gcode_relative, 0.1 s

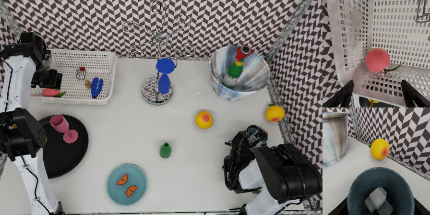R 301 -396 46, 69 -67 -28, -69 -72 2, 77. L 494 423 121, 19 20 -96, 4 -98 -20, 83. Camera -12 4 851, 49 -4 -87, -2 -100 3

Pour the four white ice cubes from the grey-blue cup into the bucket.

T1 G91 G1 X0.2 Y0.0 Z7.1 A0.0 B0.4 C0.0 S36.7
T2 G91 G1 X0.0 Y0.0 Z0.0 A0.0 B0.0 C0.0 S83.7
